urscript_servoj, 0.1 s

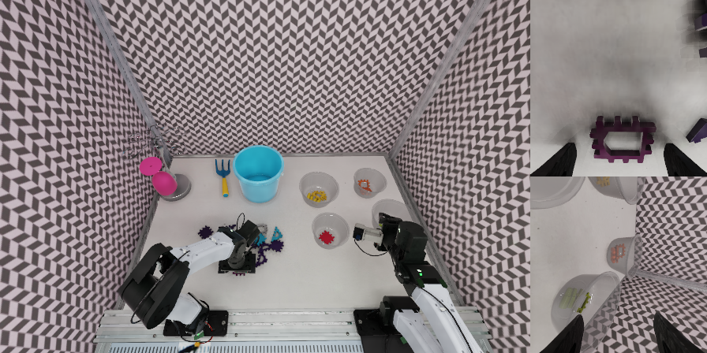R joints -2 37 22 -13 3 -89, 276 -319 157, 87 -8 -48, 48 -3 87, 63. L joints -37 84 40 -46 -1 -36, 168 180 16, -1 1 -100, -1 -100 -1, 79. Camera -103 74 892, 63 1 -78, 0 -100 -1
servoj([-0.0266, 0.6504, 0.3758, -0.2208, 0.0566, -1.5509]) # right
rq_move(81) # right
servoj([-0.6416, 1.4596, 0.6944, -0.8009, -0.0147, -0.6347]) # left
rq_move(37) # left

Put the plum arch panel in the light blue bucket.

servoj([-0.0310, 0.6386, 0.3723, -0.2172, 0.0574, -1.5500]) # right
rq_move(80) # right
servoj([-0.6298, 1.4818, 0.6956, -0.7711, -0.0076, -0.6152]) # left
rq_move(36) # left
